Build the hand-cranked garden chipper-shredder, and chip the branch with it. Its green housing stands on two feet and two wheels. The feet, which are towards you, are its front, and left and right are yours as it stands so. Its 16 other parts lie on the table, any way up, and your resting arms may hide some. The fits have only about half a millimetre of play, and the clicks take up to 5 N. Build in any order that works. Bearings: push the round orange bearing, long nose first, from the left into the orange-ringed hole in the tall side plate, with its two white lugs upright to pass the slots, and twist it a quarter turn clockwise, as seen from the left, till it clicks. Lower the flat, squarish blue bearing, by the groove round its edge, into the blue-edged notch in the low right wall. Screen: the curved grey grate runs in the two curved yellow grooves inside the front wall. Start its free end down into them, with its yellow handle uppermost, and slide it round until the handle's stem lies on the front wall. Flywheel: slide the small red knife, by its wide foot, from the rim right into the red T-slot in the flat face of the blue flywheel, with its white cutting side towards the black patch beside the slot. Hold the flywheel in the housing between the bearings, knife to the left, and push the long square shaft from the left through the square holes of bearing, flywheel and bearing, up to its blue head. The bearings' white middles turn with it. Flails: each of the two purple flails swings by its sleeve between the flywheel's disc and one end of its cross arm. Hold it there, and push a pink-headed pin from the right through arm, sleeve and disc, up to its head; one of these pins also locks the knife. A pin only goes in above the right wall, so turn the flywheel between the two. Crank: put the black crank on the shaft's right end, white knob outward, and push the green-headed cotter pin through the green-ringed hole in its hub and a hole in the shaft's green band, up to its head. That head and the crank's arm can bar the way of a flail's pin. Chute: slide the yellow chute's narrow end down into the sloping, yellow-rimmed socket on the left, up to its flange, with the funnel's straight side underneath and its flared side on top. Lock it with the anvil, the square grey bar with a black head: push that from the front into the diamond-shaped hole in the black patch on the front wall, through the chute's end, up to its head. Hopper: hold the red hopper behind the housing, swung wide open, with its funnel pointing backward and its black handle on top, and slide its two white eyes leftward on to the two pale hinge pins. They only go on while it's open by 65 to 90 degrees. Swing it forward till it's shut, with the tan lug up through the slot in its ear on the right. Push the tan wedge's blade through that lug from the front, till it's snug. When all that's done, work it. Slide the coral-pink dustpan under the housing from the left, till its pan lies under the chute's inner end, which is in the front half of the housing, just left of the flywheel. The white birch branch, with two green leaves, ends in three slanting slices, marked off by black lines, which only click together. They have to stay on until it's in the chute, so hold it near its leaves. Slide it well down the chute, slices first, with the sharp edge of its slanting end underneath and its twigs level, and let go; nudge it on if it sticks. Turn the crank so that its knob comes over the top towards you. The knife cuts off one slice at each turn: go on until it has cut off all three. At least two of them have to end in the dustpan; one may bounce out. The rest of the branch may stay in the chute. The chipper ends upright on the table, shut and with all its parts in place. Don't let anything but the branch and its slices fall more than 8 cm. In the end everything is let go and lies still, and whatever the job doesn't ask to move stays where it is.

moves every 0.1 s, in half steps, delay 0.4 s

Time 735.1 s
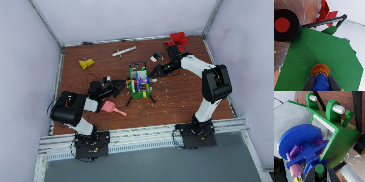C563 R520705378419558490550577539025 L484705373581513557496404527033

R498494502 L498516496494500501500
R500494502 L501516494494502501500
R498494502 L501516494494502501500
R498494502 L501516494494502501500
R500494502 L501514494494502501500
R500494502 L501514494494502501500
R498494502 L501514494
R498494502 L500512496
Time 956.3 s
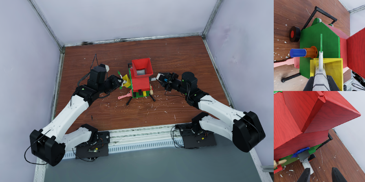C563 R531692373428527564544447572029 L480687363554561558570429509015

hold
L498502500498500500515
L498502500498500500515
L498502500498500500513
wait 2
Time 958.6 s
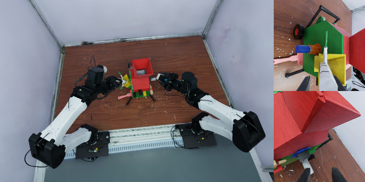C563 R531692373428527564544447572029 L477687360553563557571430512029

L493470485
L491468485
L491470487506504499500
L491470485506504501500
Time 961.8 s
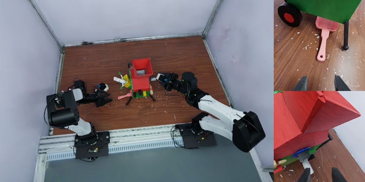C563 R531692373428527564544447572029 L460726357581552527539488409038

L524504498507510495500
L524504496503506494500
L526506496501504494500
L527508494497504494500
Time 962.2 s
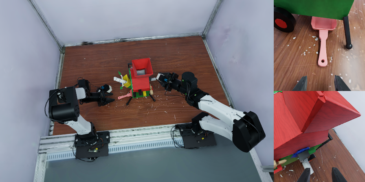C563 R531692373428527564544447572029 L464729359582552524529499404038

L521506494495502493500
L513504491495500493500
L509502489493500493500
L509502487493502493500
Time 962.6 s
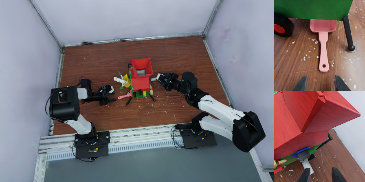C563 R531692373428527564544447572029 L467730360583551524526504403038

L509502489493502493500
L509502489493502493500
L509500489495502493500
L509498491496502496500
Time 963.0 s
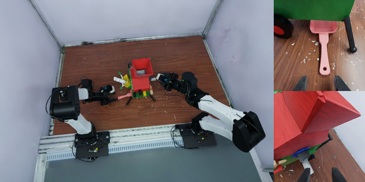C563 R531692373428527564544447572029 L467731360583551525526504404038

L507496491
L505496494
L502496496
hold
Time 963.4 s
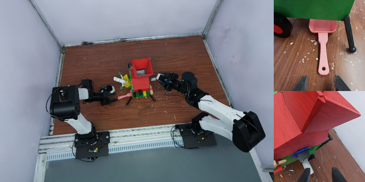C563 R531692373428527564544447572029 L468731359583550523526501403038

hold
hold
hold
hold
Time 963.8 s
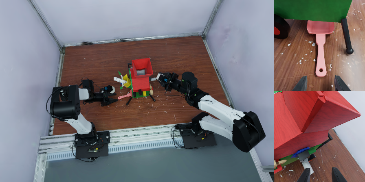C563 R531692373428527564544447572029 L468731359584550523526500403038

hold
hold
hold
hold
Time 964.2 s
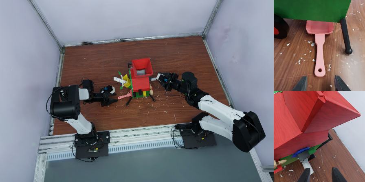C563 R531692373428527564544447572029 L468731358584550522526500403038

hold
L512508505500500500495
L521512508500500500495
L523514510
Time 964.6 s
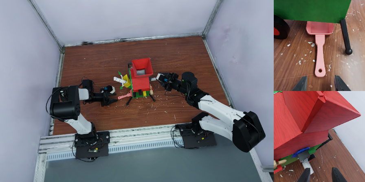C563 R531692373428527564544447572029 L468731358584550522526500403038

L519516516
L512520517
L512522517
L507520517
L505518516
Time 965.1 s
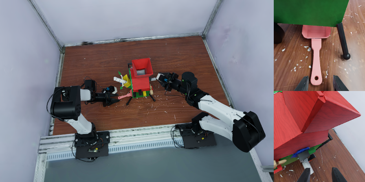C563 R531692373428527564544447572029 L472731358585548521524500403033

L504520518502496504500
L507524517502496504500
L505522514499496506500
L499518514501496506500
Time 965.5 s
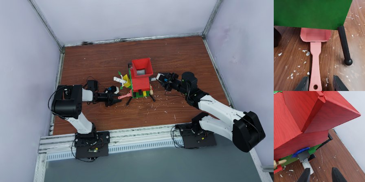C563 R531692373428527564544447572029 L475732359586547521524499403033

L495514514501494506500
L493514513501494506500
L493516511501496506500
L493514509501496506500
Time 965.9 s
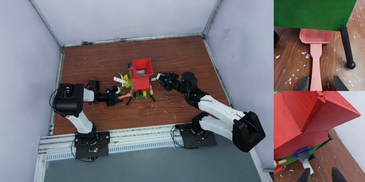C563 R531692373428527564544447572029 L477733359586547520523499403033

L495512510501496506500
L495508508
L498504504
hold
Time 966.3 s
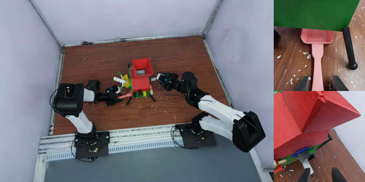C563 R531692373428527564544447572029 L476734360585548521524499403033

hold
hold
hold
hold
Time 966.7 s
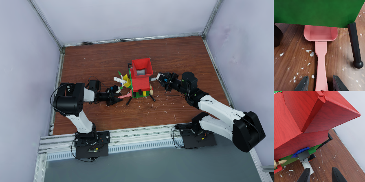C563 R531692373428527564544447572029 L476735361584549523526501403033

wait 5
L500502498498500500495
L500502498498500500495
L500502498498500500495
L500502498498500500495
L500502498498502500495
L500502498498500500495
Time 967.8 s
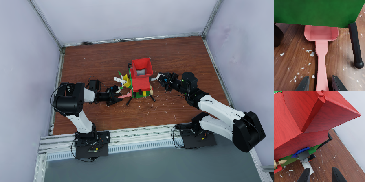C563 R531692373428527564544447572029 L476735361584549523526501403029

L500502498498500500495
L500502498500500500495
L500502498500500500495
L500502498500500500495
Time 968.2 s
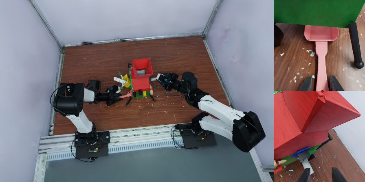C563 R531692373428527564544447572029 L476735361584549523526501403023

L500502498500500500495
L500502498500500500495
L500502498500500500509
hold
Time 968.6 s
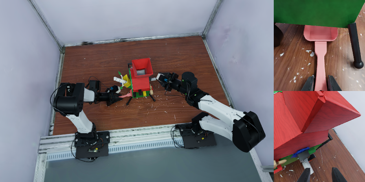C563 R531692373428527564544447572029 L476735361584549523526501403019

hold
hold
L494496497
L486490497
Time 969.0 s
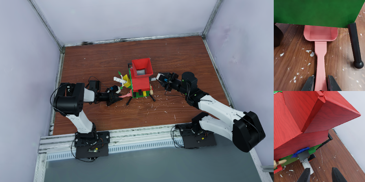C563 R531692373428527564544447572029 L476735361584549523526501403019

L482486496
L480480498
L480474500
L480470504
L479466508506500501500
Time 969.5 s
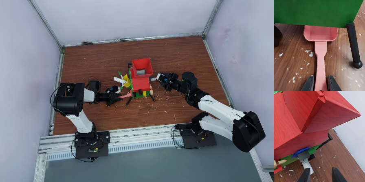C563 R531692373428527564544447572029 L476735360585549522525500403019

L479460514510500501500
L484462521514500499500
L490464523516502499500
L494466526518502498500
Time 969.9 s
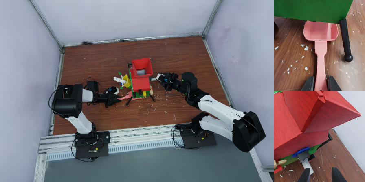C563 R531692373428527564544447572029 L473735356584551519526494404019

L495466530518500498500
L495466532520500498500
L495466532520500498500
L495468528518500498500
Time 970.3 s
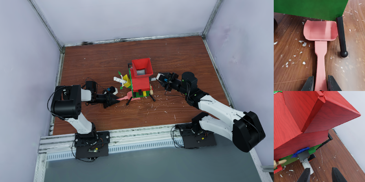C563 R531692373428527564544447572029 L472734355584552518525492404019

L498478518512500497500
L501488508506502497500
L504494502
L504494502
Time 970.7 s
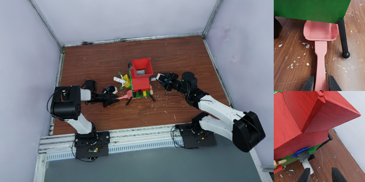C563 R531692373428527564544447572029 L471731358583551521526497403019

hold
hold
hold
hold
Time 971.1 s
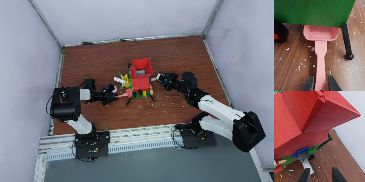C563 R531692373428527564544447572029 L471730359584550522525500403019

hold
hold
L500496500
L498490500
